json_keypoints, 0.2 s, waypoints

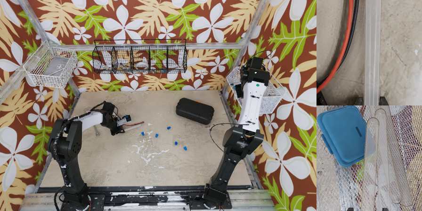R 423 -526 303, 38 -46 -80, -15 -88 44, 26. L 395 167 14, 15 -39 -91, -93 -37 0, 13. Camera -124 -64 874, 65 0 -76, -2 -100 -1
{"right": {"points": [376.9, -470.7, 399.3, 426.1, -506.1, 293.3, 419.3, -546.6, 313.5]}, "left": {"points": [376.1, 214.1, 123.1, 379.0, 161.0, 14.3, 410.0, 173.2, 14.2]}}

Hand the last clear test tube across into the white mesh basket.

{"right": {"points": [369.7, -453.8, 419.9, 424.9, -495.4, 319.1, 417.0, -535.2, 341.9]}, "left": {"points": [376.3, 211.5, 158.5, 385.5, 160.6, 49.8, 404.1, 167.8, 49.8]}}
